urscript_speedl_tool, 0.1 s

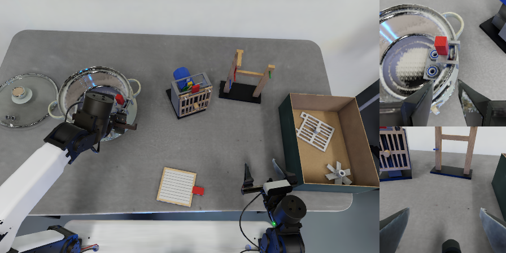R 268 750 223, -15 28 95, 99 2 15, 87. L -189 670 345, 4 75 66, 99 8 -15, 31. Camera 852, 5 90 43, 100 -6 0

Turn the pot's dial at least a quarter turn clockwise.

speedl(in_tool([0.000, 0.000, 0.000, 0.00, 0.00, 0.00]), a=5) # right
rq_move(0) # right
speedl(in_tool([-0.202, -0.003, -0.063, 0.65, 0.95, -0.49]), a=5) # left
rq_move(166) # left
